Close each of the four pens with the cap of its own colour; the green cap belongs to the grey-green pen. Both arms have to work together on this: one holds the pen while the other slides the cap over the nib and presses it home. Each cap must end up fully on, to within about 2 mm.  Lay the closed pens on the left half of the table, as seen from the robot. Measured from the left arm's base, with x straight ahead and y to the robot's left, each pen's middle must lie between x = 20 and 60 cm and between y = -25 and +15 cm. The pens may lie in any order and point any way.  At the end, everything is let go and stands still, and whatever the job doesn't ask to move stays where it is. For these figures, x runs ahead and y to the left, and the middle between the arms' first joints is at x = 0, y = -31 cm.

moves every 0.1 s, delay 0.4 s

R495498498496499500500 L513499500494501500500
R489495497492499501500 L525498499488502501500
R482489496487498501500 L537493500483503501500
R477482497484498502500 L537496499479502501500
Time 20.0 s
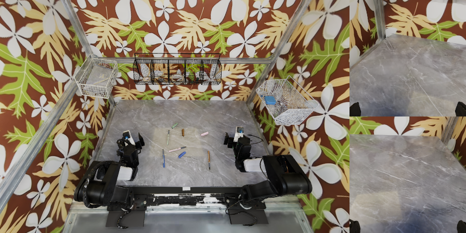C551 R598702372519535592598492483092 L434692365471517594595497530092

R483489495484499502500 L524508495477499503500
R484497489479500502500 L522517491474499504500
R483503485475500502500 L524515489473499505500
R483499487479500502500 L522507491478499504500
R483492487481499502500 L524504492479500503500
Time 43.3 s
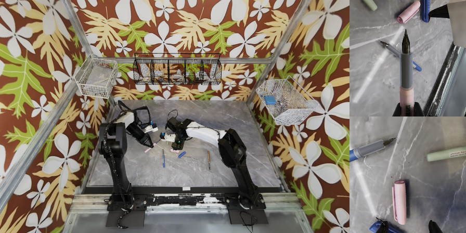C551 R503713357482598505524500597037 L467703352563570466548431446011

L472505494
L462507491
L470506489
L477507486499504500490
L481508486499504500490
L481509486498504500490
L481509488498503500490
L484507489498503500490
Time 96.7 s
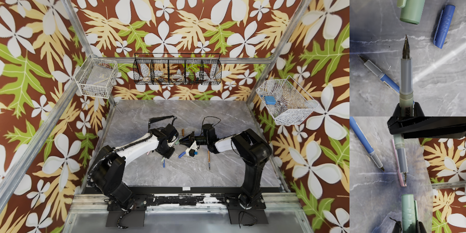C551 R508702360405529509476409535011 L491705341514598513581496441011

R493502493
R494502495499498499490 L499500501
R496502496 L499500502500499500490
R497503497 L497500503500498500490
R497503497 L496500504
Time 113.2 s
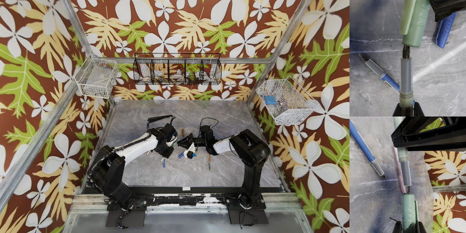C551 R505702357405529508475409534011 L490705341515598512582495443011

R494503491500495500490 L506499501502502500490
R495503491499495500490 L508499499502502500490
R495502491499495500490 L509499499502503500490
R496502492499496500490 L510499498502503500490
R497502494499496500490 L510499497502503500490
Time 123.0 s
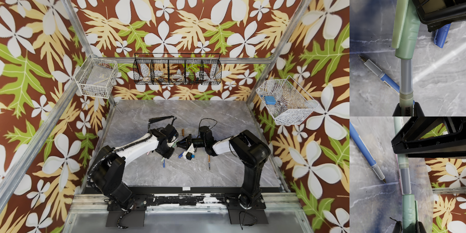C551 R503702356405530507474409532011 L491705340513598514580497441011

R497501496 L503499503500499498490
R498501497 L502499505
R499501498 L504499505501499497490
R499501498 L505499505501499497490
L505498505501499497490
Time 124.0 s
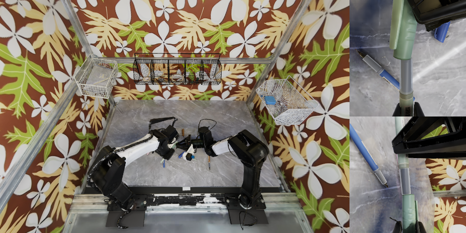C551 R503703354404529505474409533011 L490706339511599512580498440011

L505498505501500497490
L505498505
L505498505
L505498505
L505498505
R504499504500501500490 L504498506
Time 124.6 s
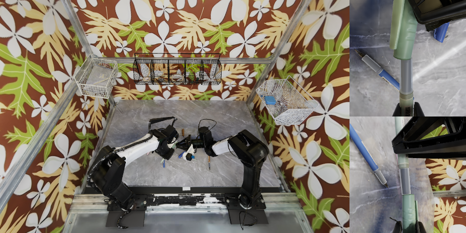C551 R503703354404529505475409533011 L490706339512599512580497441011

R508499509500503500490 L504498506
R511499512500504500490 L503498506502499498490
R512499514499504499490 L502499505
R514500514499505499490 L499499503
R514501515498505498490 L496500501
R512501514499505498490 L494501499499499503490
R512501514499506498490 L493502496498499504490
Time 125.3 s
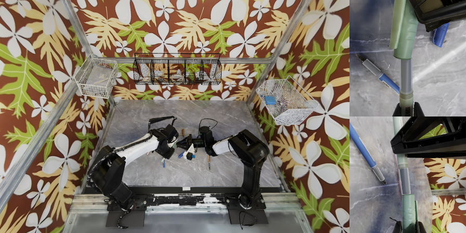C551 R504702356404527507476408532011 L491705341515598514581496441011

R512501515499506498490 L492502494497499504490
R513501517499507498490 L492502494497500504490
R512501515499506498490 L492503493497500505490
R511502515499506498490 L492503492497500505490
R509502513499506497490 L492503492497500505490
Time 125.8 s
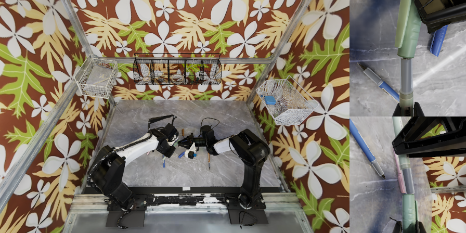C551 R506702357404527507477408533011 L493704343518597516581495441011

R507502511499506497490 L492503492497500505490
R507502511499506497490 L492503492497500505490
R508503512499506497490 L492504492497500505490
R509502513499506497490 L492504492497500504490
R509503514499507497490 L491504493498500504490
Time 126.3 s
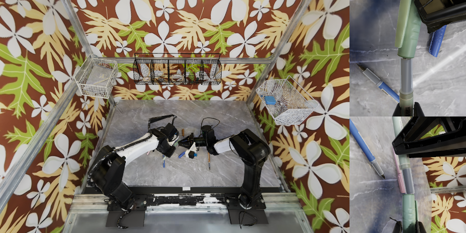C551 R506702357404526507477408533011 L493704343518597516581494441011

R508503513499507497490 L492504494498500504490
R508502514500507497490 L494503494498500503490
R507502513500506497490 L495503495498500502490
R506501512500506498490 L496502497
R505499511501505498490 L498502498
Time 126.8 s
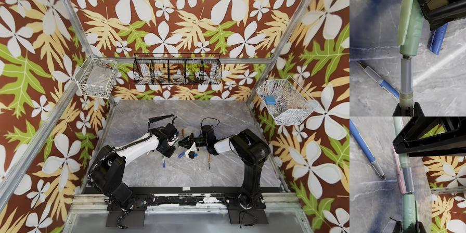C551 R506702357404527506477409533011 L492704342517598515581495441011

R503498508502503499490 L499501499
R500495504
R498492502504500502490 L501501498
R497491501503499502490 L501501498
R497492501503499502490 L501501498
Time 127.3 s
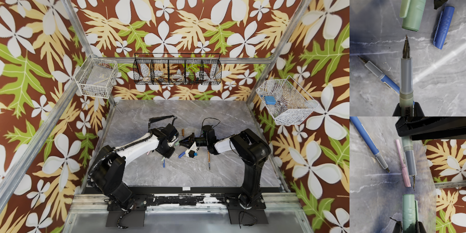C551 R509705360405531510475411538011 L491705341514598514580497441011

R497493501503499502490
R497495500
R498496500
R499497500
hold
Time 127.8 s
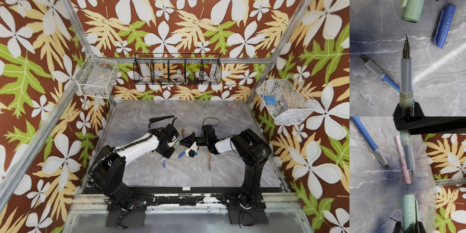C551 R509704360405530512476410536011 L491705341514598513581497441011

hold
hold
hold
hold
hold
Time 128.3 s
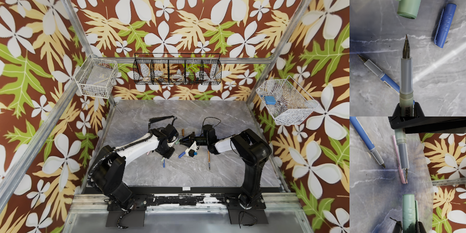C551 R508703361405529512477409535011 L491705341514598513581497441011

hold
R505501503498499499490 L485500501
R511502508496499498490 L471500500
R514504509488500494490 L473499500
R517507508481501490490 L486498500
R516510503475501487490 L498499499500504501490
R516514499471501486490 L500501498499503501490
R518519496468502484490 L501501498499503501490
R519522493467503483490 L500501498
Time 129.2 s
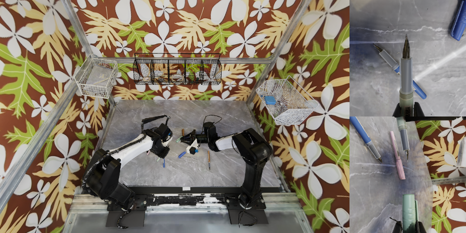C551 R511701365406532511475411538011 L483705342515598515583496444011

R520524492466503482490 L500501498
R521528491465504481490
R522534491465505480490
R524540489464507478490
R524540488464507477490
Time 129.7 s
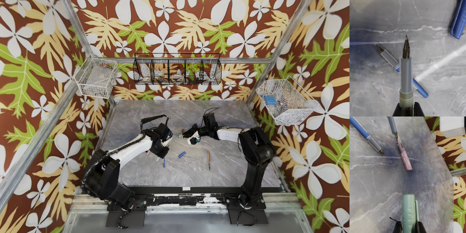C551 R514698370411545504465427559011 L483705341515598514581496442011

R524538489465508477490
R523537488465509477490
R523537486465509476490
R522538484465510476490
R521538483465510475490
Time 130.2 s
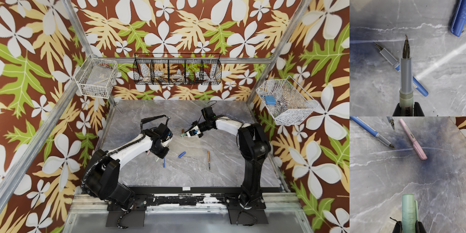C551 R518701374420560494459453578010 L483705341514598514581496442011

R519544480471508479490
R517549479476506484490
R515547478481504488490
R513543480485503491491
R511538481487502492490
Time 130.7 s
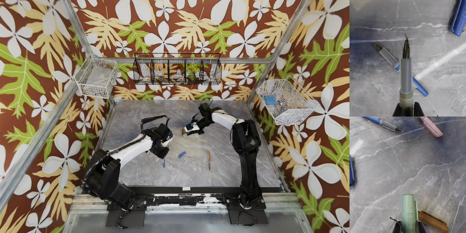C551 R521707377432572484460483590010 L483705341514598513581496442011

R511534482488501493491
R510530483489501493490
R510528482489501493490
R510525482489501493527
R510524482488501493527
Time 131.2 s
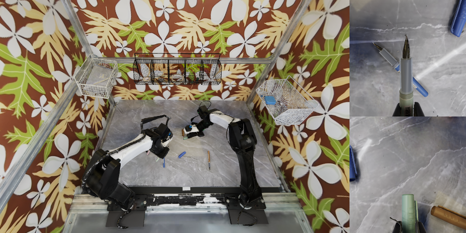C551 R522714376435574481462490592010 L483705341514598513581496442011

R510524482488501493521
R510524482488501493500
R510517481489501492500
R509511481490501491500
R508508483491501491500
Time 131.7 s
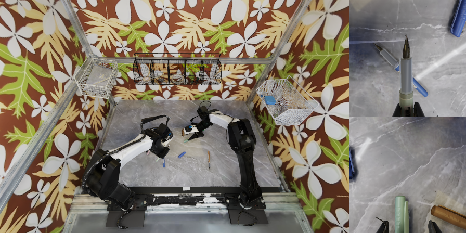C551 R522715376436574481462490592036 L483705341514598513581496442011

R508504486495502486500
R506500488499502480500
R505495489502501475500
R505489492506501474500
R508487495505502480500
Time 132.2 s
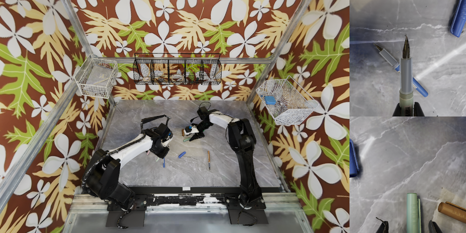C551 R524717374440577479463496593036 L483705341514598513581496442011

R512487496505503479500
R513488497505503477500
R513491496504503481500
R512492494503502482500
R513494492502502483500
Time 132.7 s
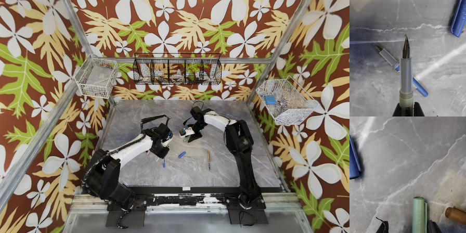C551 R522716372460590485461498592036 L483705341514598513581496442011

R512493494501502487500
R510494494500502491500
R510496494499501493500
R509496494498501495500
R508496494498501496500
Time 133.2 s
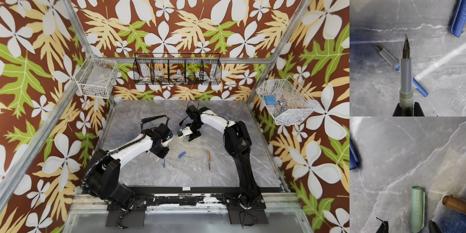C551 R523714373476597492462498592036 L483705341514598513581496442011

R507496494498501496500
R506496495499500497500
R504496497
R501496499
R500496500
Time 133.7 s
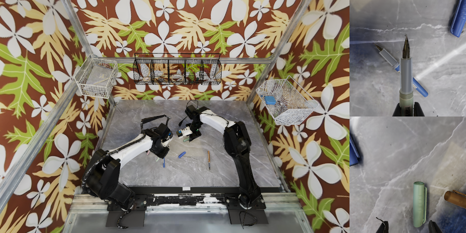C551 R525714373480598491463500593036 L483705341514598513581496442011

R499497500
R499498500
hold
hold
R499502499
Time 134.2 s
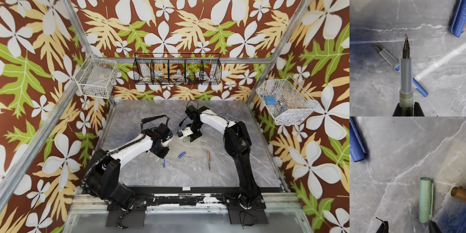C551 R526713372482598491463502593036 L483705341514598513581496442011

R499502500
R500502500
hold
R500502500
R500502500
R500502500
R495504505500500500493
R491506511500500500493
R488514514500500500495
R488527512
R495538503495500497500
R497539501496500498500
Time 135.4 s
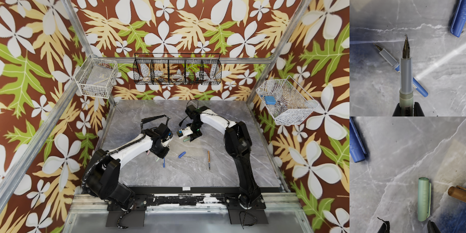C551 R525711373480598493463499593030 L483705341514598513581496442011

R498530501
R499525500
R501525498497500498500
R501525496497500498500
R503526495496500497500
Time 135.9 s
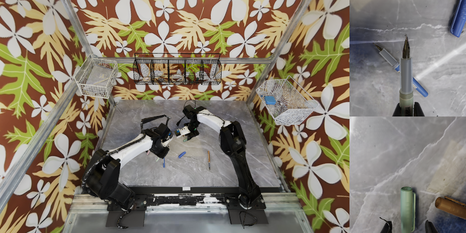C551 R522717377480598494462498593029 L483705341514598513581496442011

R504527494495500497500
R504526493495500496500
R505526493495500496500
R505525493495500496500
R505524493495500496500
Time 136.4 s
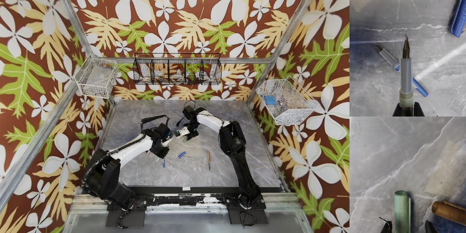C551 R522720377480598494462497592029 L483705341514598513581496442011

R505523493495500496471
R505522493496500496471
R504520494496500497489
R504518495496500497490
R502507496497500498490
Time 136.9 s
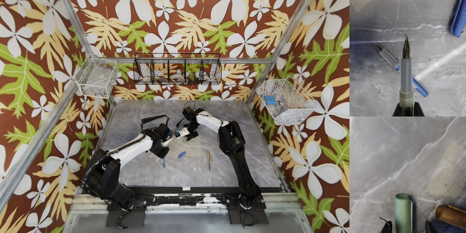C551 R522721377480598493462499593011 L483705341514598513581496442011

R501495497498500499490
R501487497501499501490
R501478498505498503490
R504469496513496507490
R507462495519494510490
R514466493524492512490 L504501502498501497490
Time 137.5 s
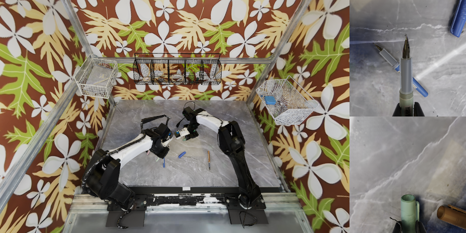C551 R522721377481598493462500593011 L483705341514598513581496442011

R517472497527492513490 L508501503495501494490
R506484496524492511490 L516502505489503489490
R494489500521494510490 L521503507485504484490
R486493508516496507490 L524503506482505481490
R489497509511498505490 L525503501480507479490
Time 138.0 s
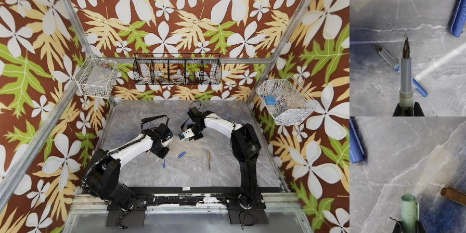C551 R527709369471595508457480588011 L484705341516598512581494441011

R492497510507499503490 L527501498480508477490
R497499508505500502490 L527499497480508476490
R498499507504500501490 L527498497479507476490
R499499506503500501490 L527497497479507476490
R499499504 L520496494484505481490
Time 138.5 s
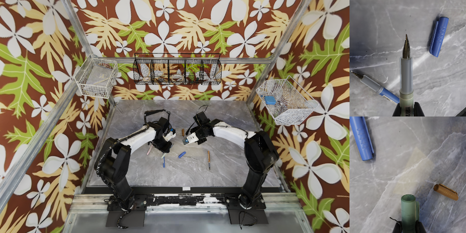C551 R527707367463591521455463582010 L493707347535593494575468442011

R500500502 L517494492485504482490
L515492493486504483490
L515493496486503484490
L511495495488502487490
L508494493489502489490
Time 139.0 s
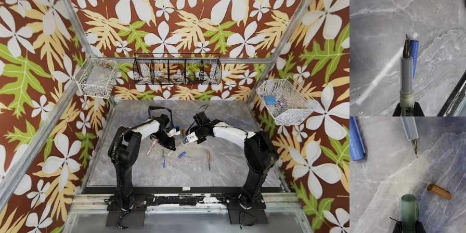C551 R526706369462590523456460580010 L502709349554580475561442446011

L508493494491501491490
L508494496492501492490
L508495496492500493490
L507496495492500494490
L505496494493500495490
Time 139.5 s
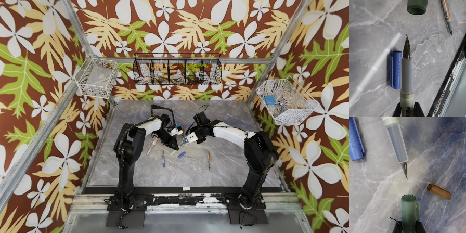C551 R526706369462590524456460580010 L507709351562571466551431449011

L502496492493500496490
L501495492494500496490
L501496492494500496490
L501497493495500497490
L500499495496500498490
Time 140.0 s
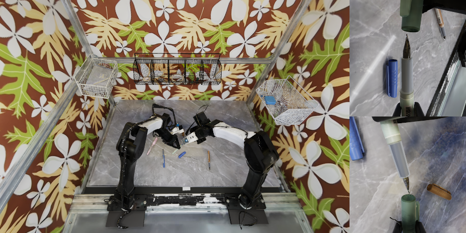C551 R526706369462590524456460580010 L508708352564568465549428450011

L499500497
hold
hold
hold
hold
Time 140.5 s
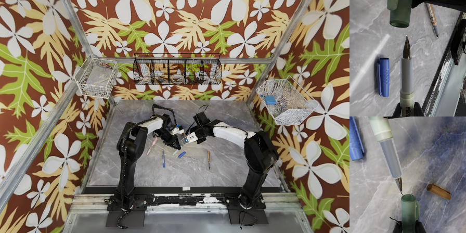C551 R526706369462590524456460580010 L509707350566564461546424454011

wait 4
R500500499500499500491
R501499498
R501499497500498500491
R501499496500497500491
R501500495499497499491
R501501495499496499491
R501501495499497500491
R500501497
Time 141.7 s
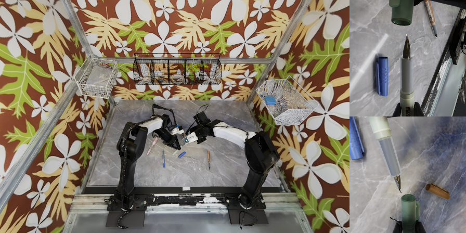C551 R526705369462589524455459579010 L509707350567563461546424454011

R499501497
R499501497
R499502497
R498501497
R498501498
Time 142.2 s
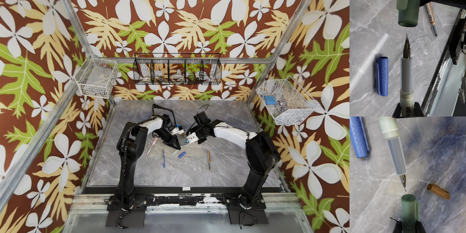C551 R527705368462590524452459578010 L509707350567563461546424454011

hold
hold
hold
hold
hold
